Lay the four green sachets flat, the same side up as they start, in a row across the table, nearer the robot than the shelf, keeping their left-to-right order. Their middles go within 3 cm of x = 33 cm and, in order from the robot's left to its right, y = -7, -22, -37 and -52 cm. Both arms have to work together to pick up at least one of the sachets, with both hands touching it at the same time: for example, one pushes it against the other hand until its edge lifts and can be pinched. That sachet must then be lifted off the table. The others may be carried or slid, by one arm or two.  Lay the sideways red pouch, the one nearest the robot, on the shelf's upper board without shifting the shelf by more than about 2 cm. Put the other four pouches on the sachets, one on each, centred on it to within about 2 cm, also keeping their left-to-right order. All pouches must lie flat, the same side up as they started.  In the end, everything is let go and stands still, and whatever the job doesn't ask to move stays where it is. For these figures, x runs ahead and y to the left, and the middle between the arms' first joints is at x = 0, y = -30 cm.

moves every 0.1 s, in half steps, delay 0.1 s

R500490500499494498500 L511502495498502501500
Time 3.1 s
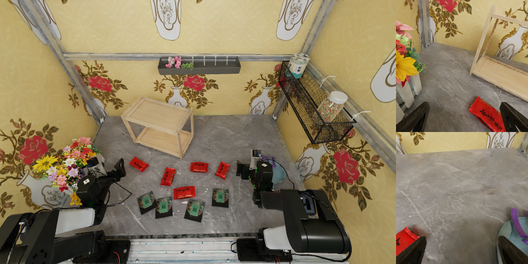C550 R560682353495547588600507502091 L399667345490520598597482513091

R500482500497490495500 L521502489494502502500
R477466501494474490500 L543504477488506503500
R454450506491458487500 L557506466482506505500
R418456505485440481500 L577522453471506507500
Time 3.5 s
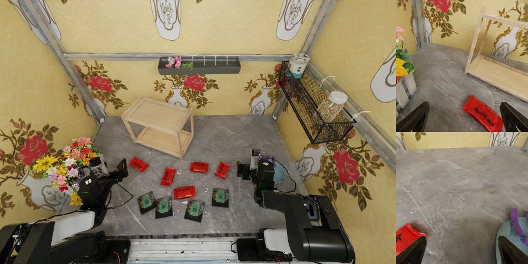C550 R559680353491550586600504508091 L405665344494519598598483509091

R392478498477428475500 L587542442460506509500
R373502487469420470500 L587550439454504510500
R366512479466418469500 L578544440454498513500
R372520478465418468500 L577538439453496516500
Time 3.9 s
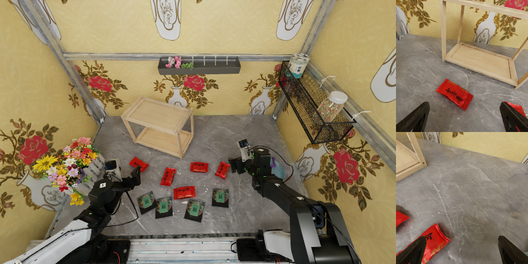C550 R541672357468559574590493544091 L426667335508534594599487496091

R375522476465418468500 L579532435456494516500
R377520474466418469500 L584528432457494518500
R377516472468418468500 L591526430457494518500
R383518470469422470500 L594524428458496520500
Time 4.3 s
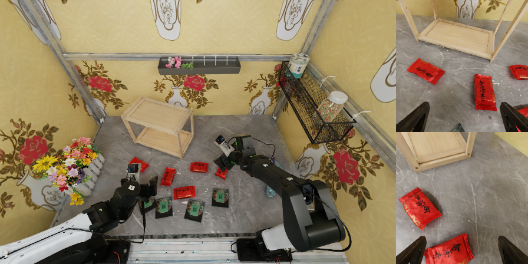C550 R524673358455572553568488573091 L445669325514551585599491489091

R393522466468426473500 L597518429460496519500
R410528463469434474500 L601512428462498515500
R423534461470438476500 L604514429460500516500
R446542461473446480500 L598520430460502516500
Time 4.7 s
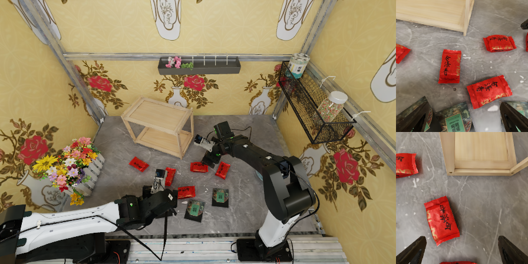C550 R506675359452583528536490593091 L468672314515569571598496483091

R465548463475452483500 L593524431460504516500
R486548466479462485500 L578534436463506517500
R494542468482468490500 L568542440465506515500
R494526473485476495500 L540556455469506515500
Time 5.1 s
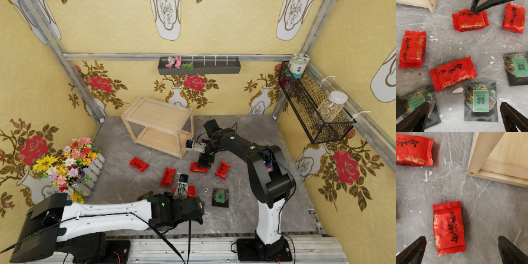C550 R501682357457589511516495599091 L487675305515581556598498478091

R492514477489482498500 L522564467474506514500
R490504480491488501500 L501560480479506511500
R491500482492492503500 L500552488484504508500
R491500482492494503500 L498534494492504505500
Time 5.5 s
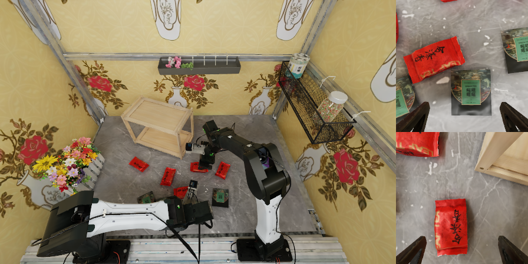C550 R501685356459591506509497600091 L492685300513589544597499475091

R491500482492494503500 L492526498494502506500
R489500483492494503500 L486520500498502508500
R489500483491494504500 L484516501498500508500
R491500482491496504500 L482516502499500510500
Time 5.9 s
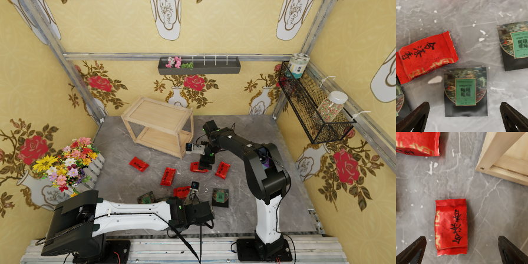C550 R501685356459591506508497600091 L494686299515589543597497474091

R489500483491496504500 L479516501499500510500
R490500485492496503500 L479516501499500510500
R490500485492496503500 L479514501499500510500
R490500485492496503500 L479514501499500510500
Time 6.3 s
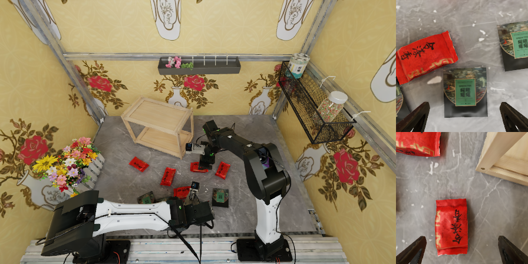C550 R501685356459591506508497600091 L494687299515589543597497474091

R490502485492496503500 L482512502499500510500
R490500485492496503500 L479512501499500510500
R490502485492496503500 L481512503499500510500
R491502487492496503500 L479512501499500510500
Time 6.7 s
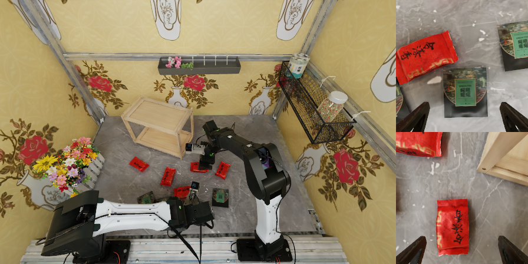C550 R501685355459591505508498600091 L494687299515589543597497474091

R492502488492496503500 L479512501499500510500
R492502488494496502500 L479512501499500510500
R492502488494496502500 L482512502499500510500
R492500488494496502500 L482512502499500510500
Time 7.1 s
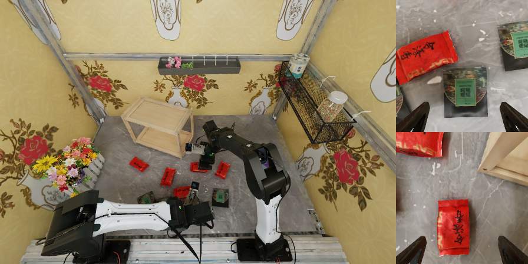C550 R501685355458591505508498600091 L494687299515589543597497474091

R494500490494498502500 L482512502499500510500
R494502490494498502500 L482512502499500510500
R494502490494498502500 L482510502499500510500
R494502490494498502500 L484510501498500508500
R494502490494498502500 L487506501499500506500
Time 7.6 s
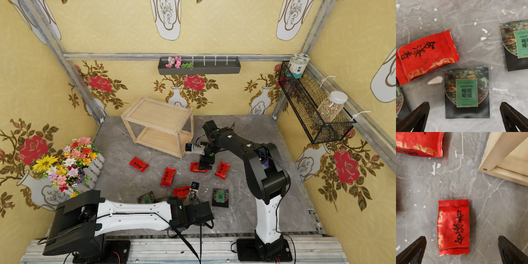C550 R501685355458591505508498600091 L493688299513589543597498474091

R494502490494498502500 L490504499
R494502490494498502500 L490502499
R494502490495498503500 L493502500
R495500492 L493502500
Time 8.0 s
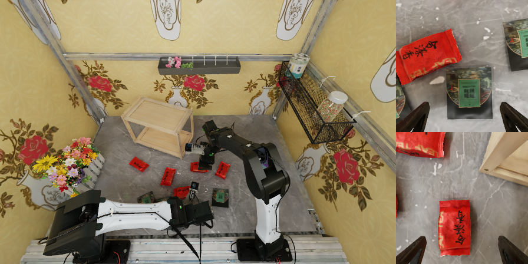C550 R500685355458591503507500600091 L493688300512590543597499474091

R497500495 L493502500
R498500497 L493502500
L494500499
L494500499
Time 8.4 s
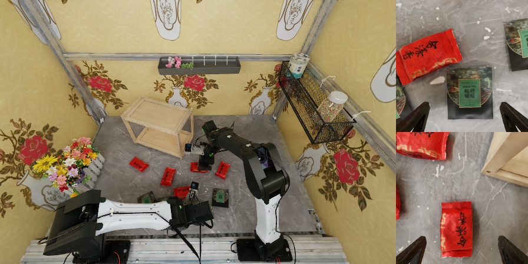C550 R500685354457590502507500600091 L492688300512590543597499474091

L496500500
hold
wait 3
R506504494499500498495 L504500495
R512504490499500498495 L510502494
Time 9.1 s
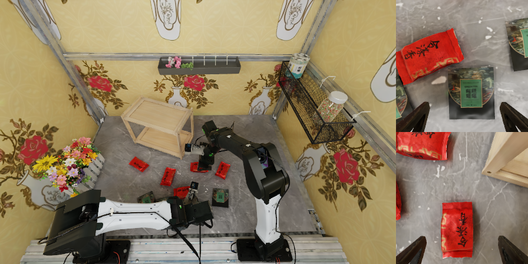C550 R500685354457590502507501600090 L492688300511590542597500474091

R516508488499500498494 L513504491
R519512485499500498494 L518504491
R515516490502500499494 L520504494
R512516500506500501494 L521504496
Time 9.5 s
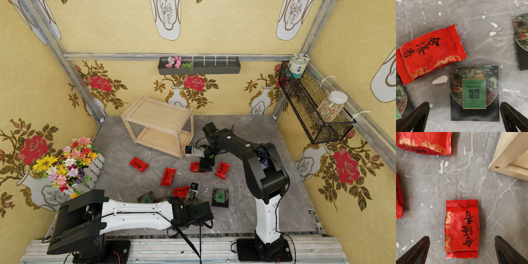C550 R501688351458591499506504600080 L491691299509590542596503474091

R508526505507500503494 L521510496501500494500
R505536508507500503500 L521516496503500493500
R504540509507500503500 L521520496503500493500
R503546508 L518524495503500493500
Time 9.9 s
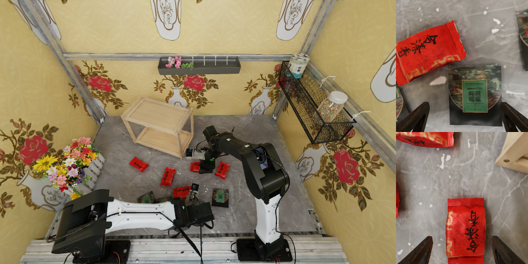C550 R501691351458591500506503600075 L491693299508591542596503474091

R504538507 L513520494501498494500
R504530507 L513514494501498494500
R505516508 L514506496503498493500
R507510507 L514502496503498493500
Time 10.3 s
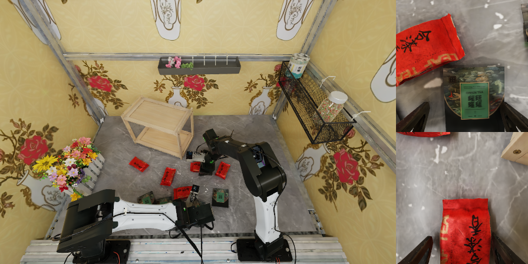C550 R501696351458591501506502600075 L492696300509590542596503474091

R508508505 L511502495
R507510500 L510502494
R507510500 L508502495
R507510500 L508502495
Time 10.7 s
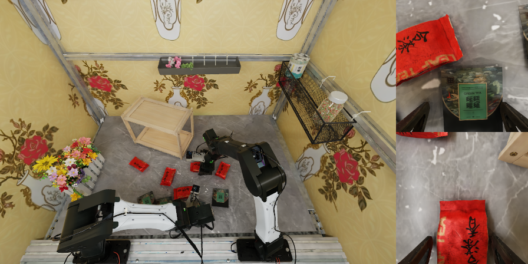C550 R501696352457590501506501600075 L492696299509590542596502474091

R509508499 L508502495
R509508499 L508502495
R509508499 L508502495
R509508499 L508502495
R509508499 L508502495
R507506500 L507502496
R504504502 L506500498
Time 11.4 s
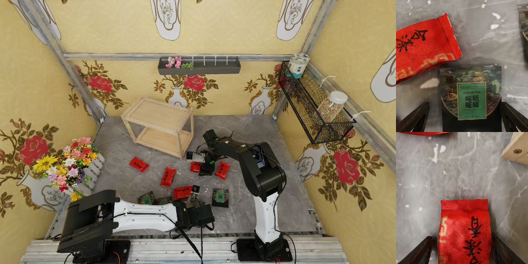C550 R501697351457590501505501600075 L493696299510590542597501474091

R506504501
R504504500
R504502500
R504504500
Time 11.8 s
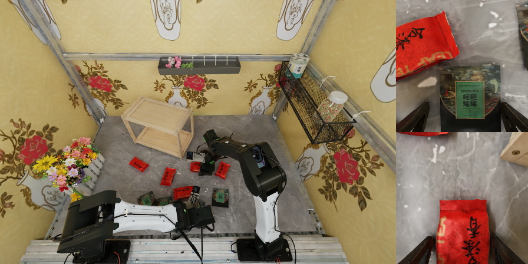C550 R501697351456590502505501600075 L493696299511590542597501474091

R504504500
R504502500
R504502500
R504502500
R504502500
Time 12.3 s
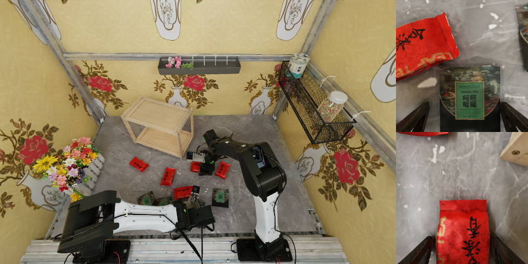C550 R501697351456590502505501600075 L493696299510590543597501475091

R504502500
R504502500
R504502500
R504504500499502498495 L505504497498502501495
R504504500499502498495 L509508496498502501495
R503504498499502498495 L509510496500500500495
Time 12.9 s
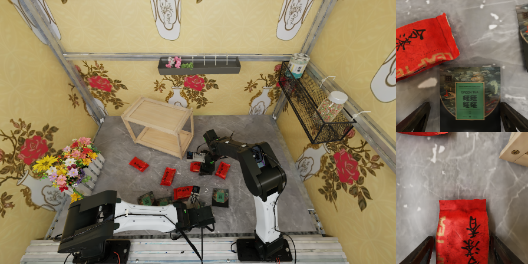C550 R501697352456590502505500600071 L493696299510590543597501475088

R503506498499500498495 L508512497499500498495
R503506498499500498495 L505514497497500499495
R502506496499500498495 L502516499497500502495
R502506496498500497495 L498518497497502502495
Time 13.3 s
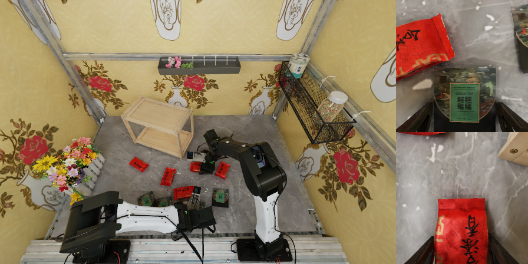C550 R501697352456590502505500600064 L495697299511589544597500475081

R502506496498500497495 L498518497495502503495
R501506494498500497495 L497518495495502503495
R501506494498500497495 L496518493493502504495
R501506494498500497495 L495520492492502503495
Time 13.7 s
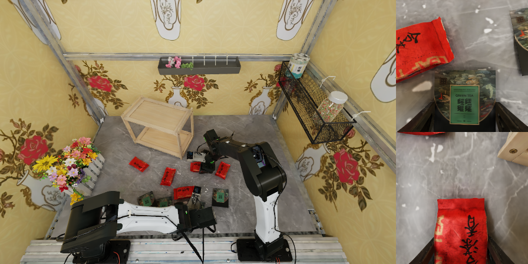C550 R501697352456590502506500600056 L495697300512588546597500475075

R501506494498500497495 L495518492492502503495
R502506496498500497495 L495518492492502503495
R502504496498500497495 L495520492492502503509
R503504498498500497495 L495520492492502503500
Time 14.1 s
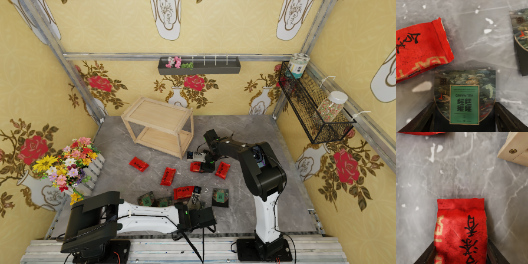C550 R501697352456590502506500600051 L495697300512588546597500475075

R503504498499500498495 L495518492492502503500
R503502498499500498495 L495518492492502503500
R502502499499500498509 L495520492492502503500
L495520492492502503500
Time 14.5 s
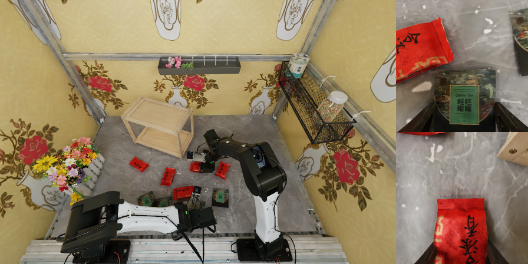C550 R501697352456590502505500600050 L495697300512588546597500475075

L495520492492502503500
L495520492492502503500
L495520492492502503500
L495518492492502503500
L496518491492502503500
L496518491492502503500
L495518489493502504500
R502482499499500498506 L496492491492502503506
R502462499 L495466492492502503500
R503422498502514499500 L497430495492500503500
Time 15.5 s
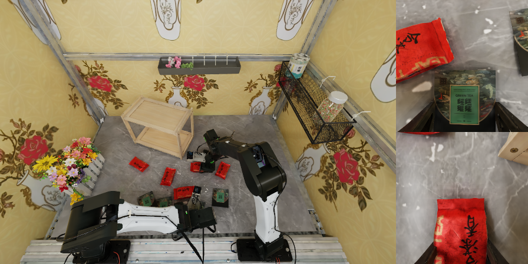C550 R502697351458591500506503600050 L495697299511588545597501475075

R502384503504526502500 L499394498492496503500
R537354498509550504500 L508368535496490498500
R568336495513568506500 L510360572497484495500
R612374478513580506500 L501394613498480497500
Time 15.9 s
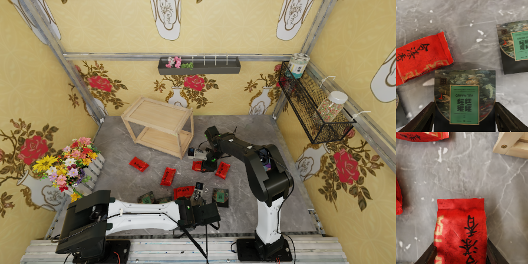C550 R506683349460592506522503598050 L498683303510589544598500478075

R645428464507588503500 L494428635497480502500
R652478460504586502500 L495472636494484506500
R640492470507582503500 L503500634492488510500
R616488485514572503500 L506522620493490507500
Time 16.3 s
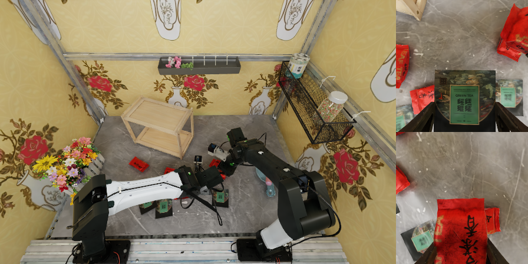C550 R532678338469593518561505579050 L499676327504589546600499494075

R604480495518564503500 L510526612495492503500
R587478502521554503500 L509542580496492500500
R576480504518546503500 L509554558496494498500
R559480507518536503500 L508558531
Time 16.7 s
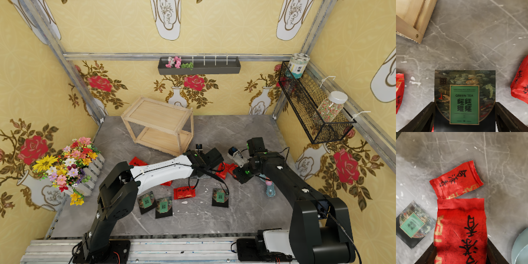C550 R548679334477593527582504557050 L498685342496590543600504501075

R547478510518530503500 L512554519501498494500
R529478515520520501500 L512540511502500492500
R516476518520514501500 L508536509501500494500
R507474522519508500500 L507522507
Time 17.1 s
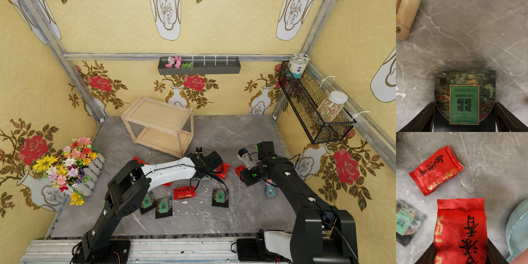C550 R553680332480594529588504548050 L499693343496590543600503502075

R505474523519506500500 L508512509
R505474523519504500500 L504502507
R503474524520504501500 L503498505
R503474524520504501500 L500498504
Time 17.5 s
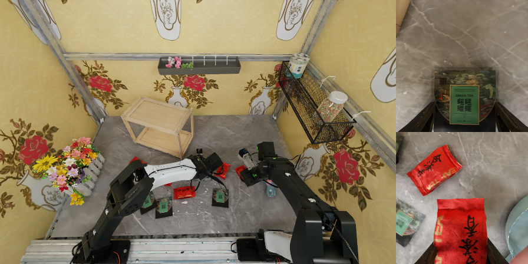C550 R554680332481594530589504546050 L500696344497590544600502502075

R502474522520504501500
R501474523519502500500
R501474523519502500500
R501474523517502501500
R502474522517504501500
R501474523518502503500
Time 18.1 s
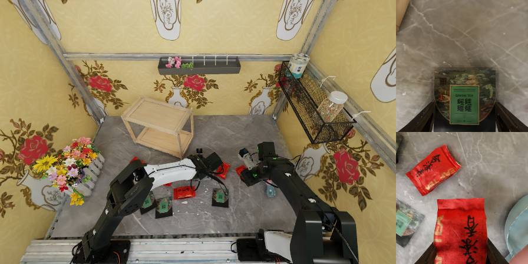C550 R554680332481594530589503546050 L500696344498590544600501502075

R501474523517502501500
R501474523517502501500
R500474522517502501500
R501474523517502501500
R501474523517502501500
R501474523518502503500
R501474523518502503500
R500474522517502501500
R498474523517502501500
R498474523517502501500
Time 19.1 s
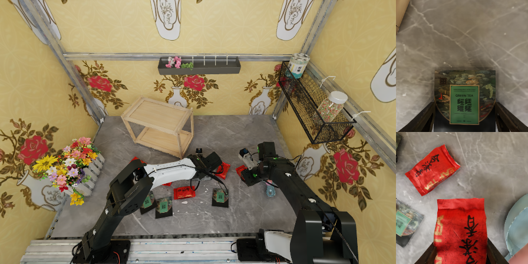C550 R555680332481594530589503546050 L500696344498590543600501502075

R501474523517502501500
R501474523517502501500
R500474522517502501500
R500474522517502501500
R500474522517502501500
R500474522517502501500
R500474522517502501500 L500496500500500500516
R500474522517502501500 L502496499500500500517
R500476522517502501500 L502494499500500500511
R499482517513502501500 L500494500
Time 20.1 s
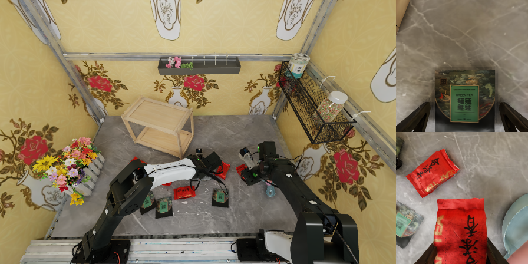C550 R555678333481592533589502545050 L500696344498590543600501502090

R499492510508502502500 L500478500
R499498506 L500462500
R498498504 L502432499502514496500
R499500503 L507402503507528493500
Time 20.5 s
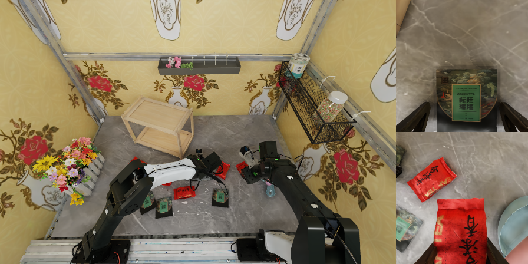C550 R555677335481591537589500545050 L499696344497591542600503501090

L506376501511550488500
L502368499512566485500
L493388481512578485500
L490408466515584486500
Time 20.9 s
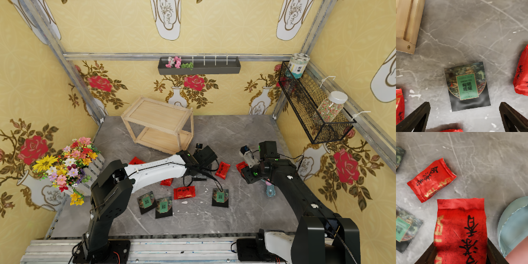C550 R555677335481591537589500545050 L496679342512589544597499475090

L483442444515588486500
L485462436515590483500
L487482435516590480500
L492492439518590476500
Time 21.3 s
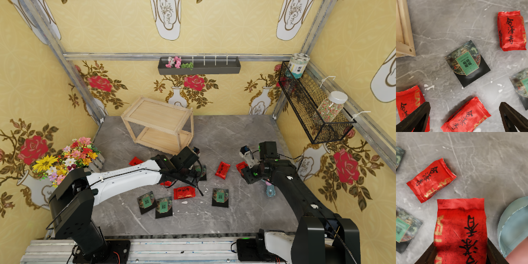C550 R555677335481591538589500545050 L489676333529588538582498443090

L499498443520588475500
L505500449519586474500
L514500463519578474500
L519504474519572474500
